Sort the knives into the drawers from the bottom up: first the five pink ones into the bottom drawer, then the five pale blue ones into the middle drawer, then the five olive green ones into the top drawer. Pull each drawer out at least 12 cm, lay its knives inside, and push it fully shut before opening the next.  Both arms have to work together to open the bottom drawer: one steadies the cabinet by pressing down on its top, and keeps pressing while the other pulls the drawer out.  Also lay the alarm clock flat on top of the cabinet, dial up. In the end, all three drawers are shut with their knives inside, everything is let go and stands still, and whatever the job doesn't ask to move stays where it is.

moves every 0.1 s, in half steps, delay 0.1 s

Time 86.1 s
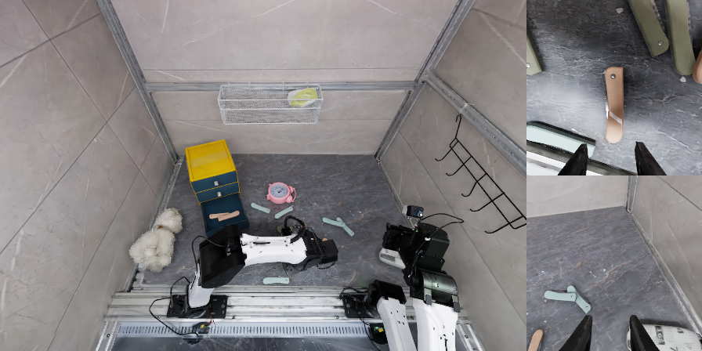C550 R609664331523550583597500474033 L526707315489596524593502536040

L513562516502502495500
L502566514500502500500
L502560514500502500500
L504538516499502498500
L504526516499502498500
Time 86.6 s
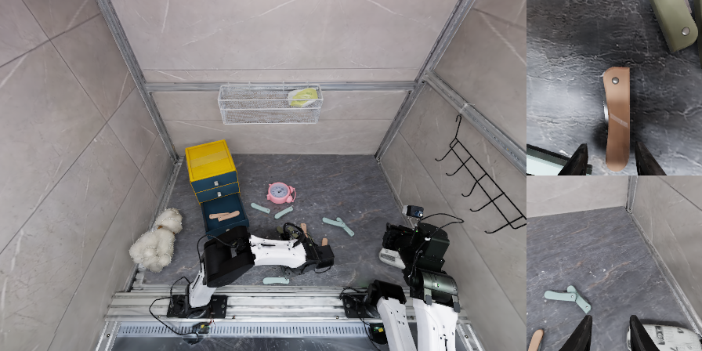C550 R609664331523550583597500474033 L525717315487596524593503535040

L508514514
L506510510
L504508509
L503508507
L503508507
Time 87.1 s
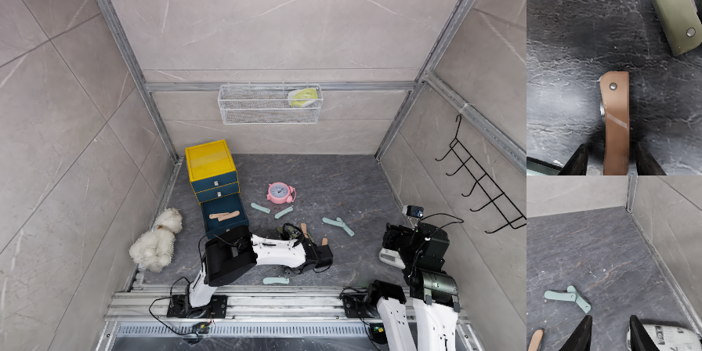C550 R609664331523550583597500474033 L525719316488596524594503535040

L504506509
L503506507
L504504505
L503502503
L503502501
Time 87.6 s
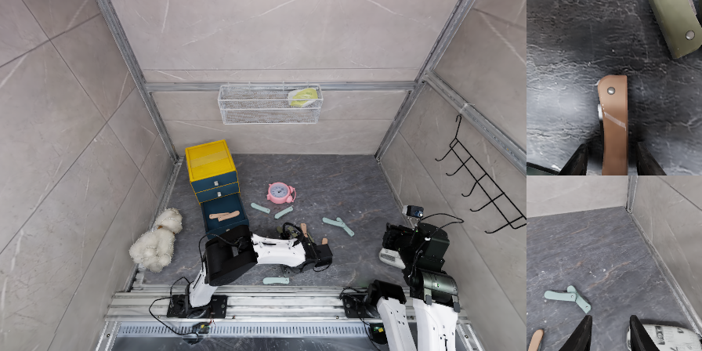C550 R609664331523550583597500474033 L525719317488596524594503534040

L503502501
L503502501
L503502503
L503502501
L503502501
L503502501
L503502501
L503504501
L503502501500498500471
L503502501500498500471
L497502499500498500484
L497502497499498503489
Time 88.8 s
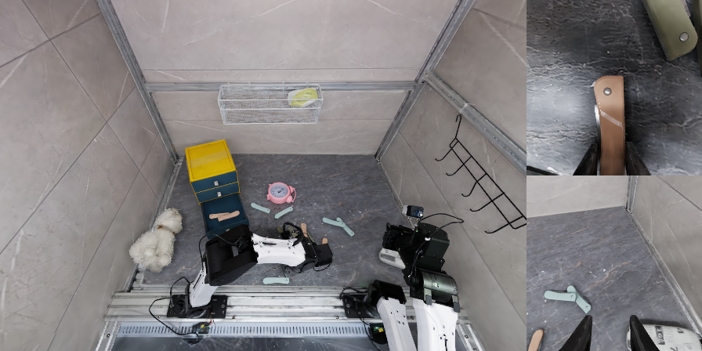C550 R609664331523550583597500474033 L526719317489596525594502534022

L497502497499498503489
L497500497499500503489
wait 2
L482474494497500508490
L468450490495500515490
L478418489497496508490
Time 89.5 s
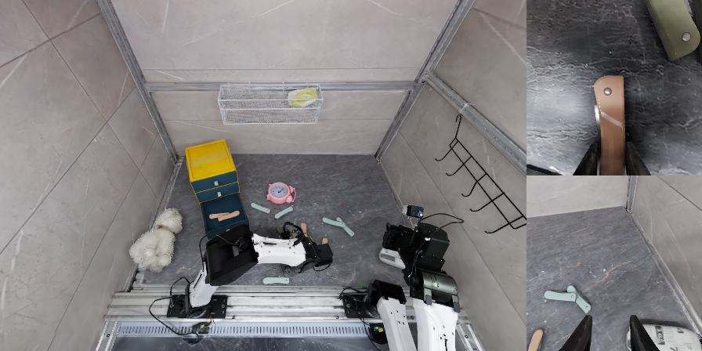C550 R609664331523550583597500474033 L525719317487596524594505534022

L500392494500494494490
L487380505501484480490
L462376512501476471490
L423378534501462467490
L393392551500452470490
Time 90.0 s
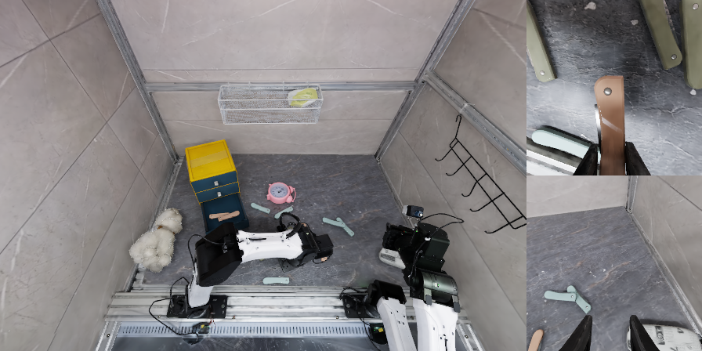C550 R609664331523550583597500474033 L521704318488597521591502542022

L382410560501448471490
L383418563504448472490
L389424567509450470490
L394426572513452469490
L386436590520450470490
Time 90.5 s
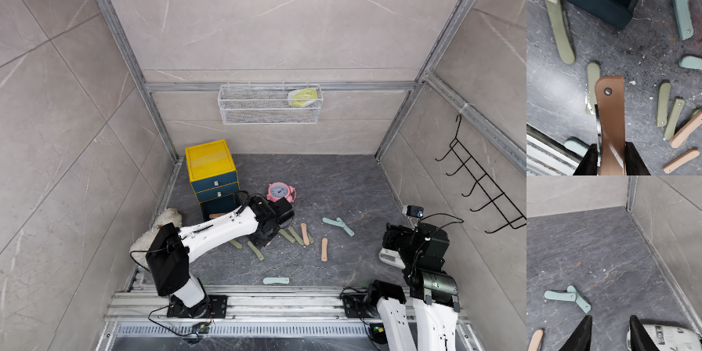C550 R609664331523550583597500474033 L494687335496598521564487575022

L380442608526448470490
L374474626529450477490
L375496636534452484490
L388532633531462491490
L404552629529470497490
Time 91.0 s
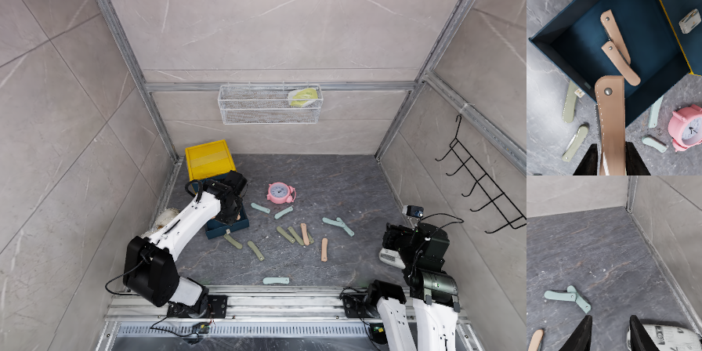C550 R609664331523550583597500474033 L466685355494596528528475593022

L431564615526482500490
L450560605526488500490
L476552573523496499490
L491550547520502501490
L499536524515504500490
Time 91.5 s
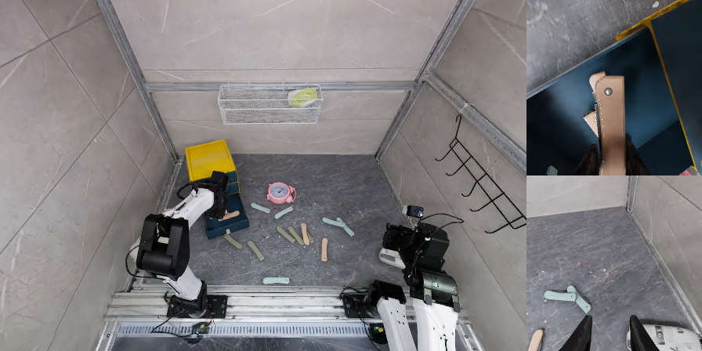C550 R609664331523550583597500474033 L451704368489595528513474596022

L502522516511504500490
L502500521515504500490
L503486523515504500490
L502482521515504500490
L502480521515504500490
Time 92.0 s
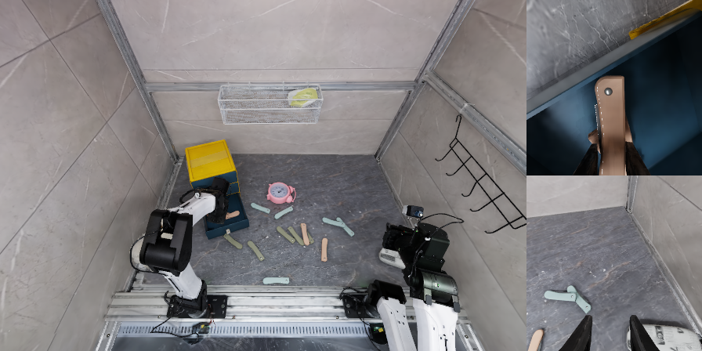C550 R609664331523550583597500474033 L451711368488596527514475596022

L502480521513504501490
L503480518513504499490
L502480516511504500490
L501482513511502500490
L501484508508502499490
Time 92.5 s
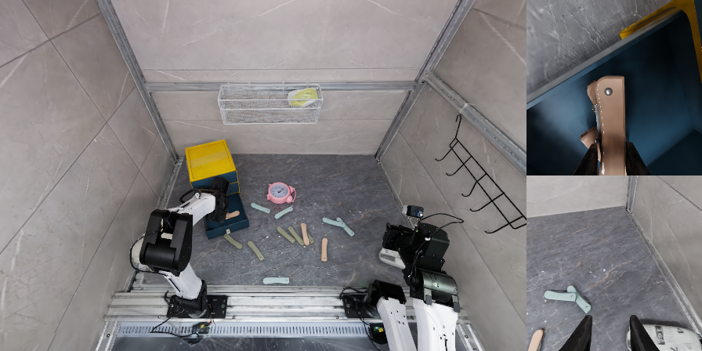C550 R609664331523550583597500474033 L451710369489595530515472595022

L500486504
L499492503
hold
hold
hold
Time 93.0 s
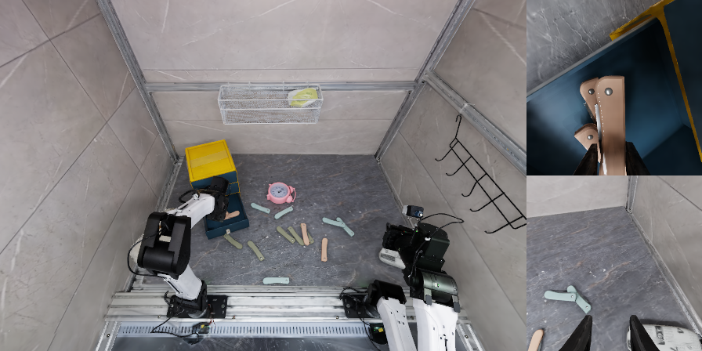C550 R609664331523550583597500474033 L451708370489594533516469594022

hold
L502500499498498501514
L502500499498500501512
L498478484492500501509
L496456469484500502500
L496426454483502505500
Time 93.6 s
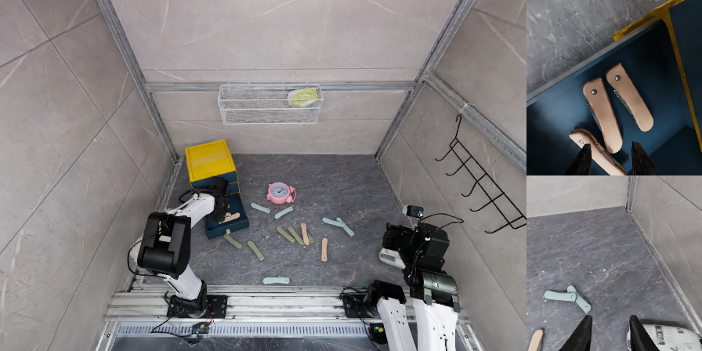C550 R609664331523550583597500474033 L451708369489595531516471594033

L497406445483506505500
L515396422484516509500
L535394406483524511500
L568404409484536513500
L586414419489542515500
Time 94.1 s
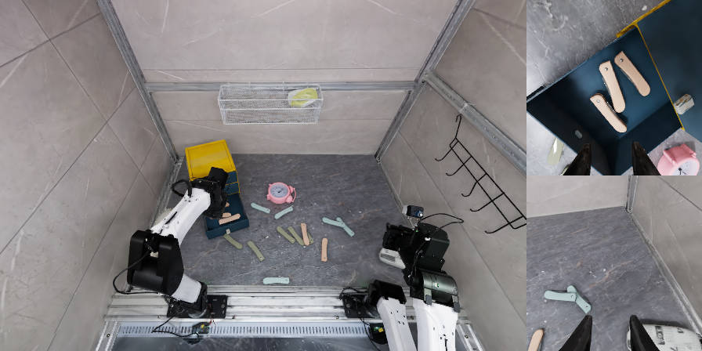C550 R609664331523550583597500474033 L455688361489595528524475594033

L612454432490552517500
L633486439489558522500
L649518443490564524500
L658540452492566527500
L661550451496568528500
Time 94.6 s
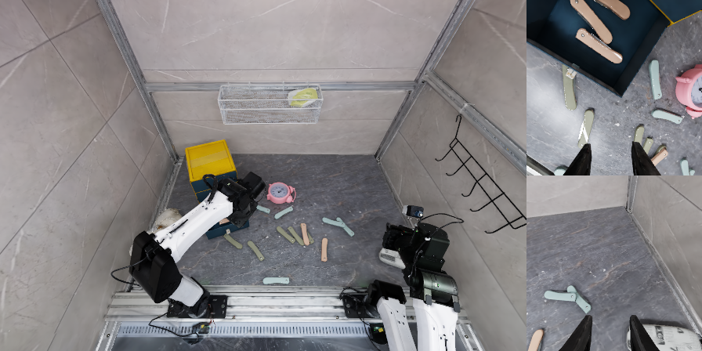C550 R609664331523550583597500474033 L487681347493596528566483573033

L670548449500572526500
L675544447507574523500
L677542446511576521500
L669548448513572521506
L664552452515570520506
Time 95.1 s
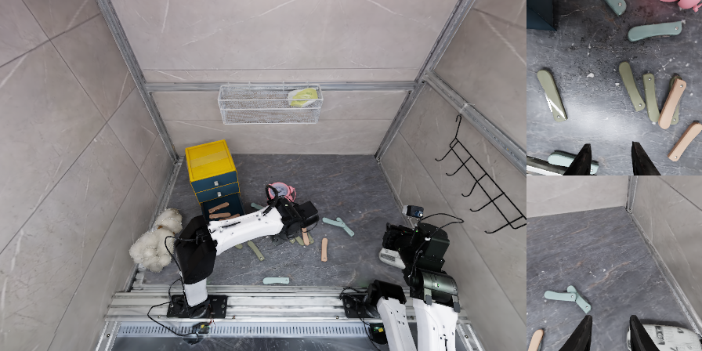C550 R609664331523550583597500474033 L523692333495595532595494530036

L655556457516566517505
L652558459517566515500
L630554464515554511500
L610548468515544509500
L580538478512532508500
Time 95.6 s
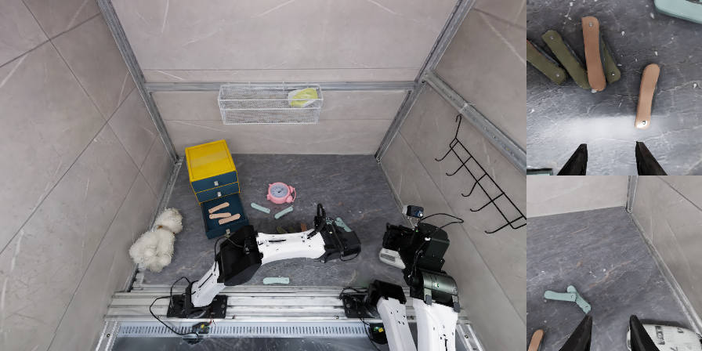C550 R609664331523550583597500474033 L550701324503592538600499494040

L560532484511524506500
L534524493509514505500
L518518497506508504500
L508514499504504505500
L508514499504502505500
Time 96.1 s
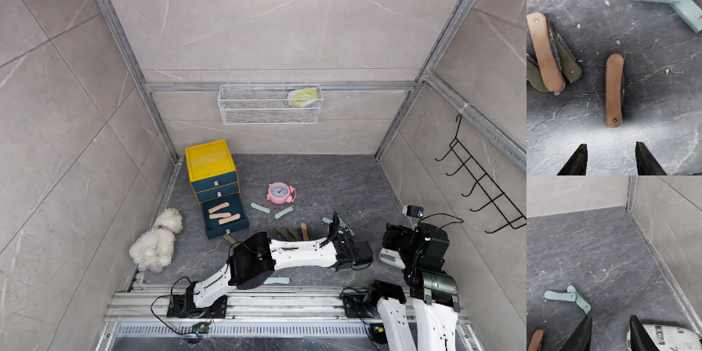C550 R609664331523550583597500474033 L559705321507591540598501482040

L506514500504502505500
L506516498504502505500
L500518496502502506500
L500512496
L501504497
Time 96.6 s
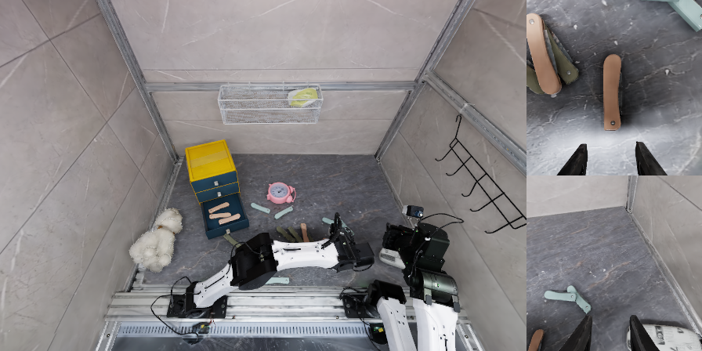C550 R609664331523550583597500474033 L560707321506591541598502481040

hold
hold
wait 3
L510508504500500496500
L520516507502502490500
L516540513501502493500
